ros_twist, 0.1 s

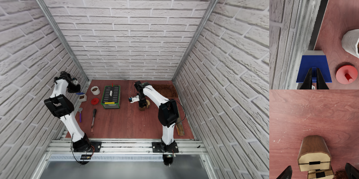R 349 -123 109, 4 2 -100, 99 16 4, 94. L 466 522 117, 26 7 -96, 27 -96 0, 9. Camera -52 -55 810, 62 -1 -78, 0 -100 1

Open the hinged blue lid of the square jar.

right_twist: {linear: {x: 0.000, y: 0.000, z: 0.000}, angular: {x: 0.00, y: 0.00, z: 0.00}}
right_gripper: {position: 0.095}
left_twist: {linear: {x: 0.010, y: -0.001, z: 0.002}, angular: {x: 0.00, y: 0.00, z: 0.00}}
left_gripper: {position: 0.003}
